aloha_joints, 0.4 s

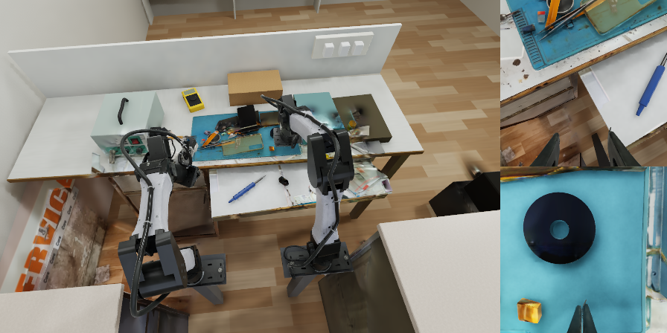R joints 7 113 86 -44 3 8, 444 -159 83, 32 -1 -95, -3 -100 0, 0. L joints 8 68 52 -45 20 30, 294 189 162, 51 -27 -82, -45 -89 1, 41. Camera -192 17 910, 55 -3 -84, -9 -100 -2
[0.139, 1.193, 0.908, -0.778, 0.349, 0.517, 0.45, 0.122, 1.978, 1.498, -0.774, 0.059, 0.141, 0.00]

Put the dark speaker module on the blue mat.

[0.139, 1.193, 0.908, -0.778, 0.349, 0.517, 0.46, 0.121, 1.897, 1.513, -0.867, 0.034, 0.064, 0.16]
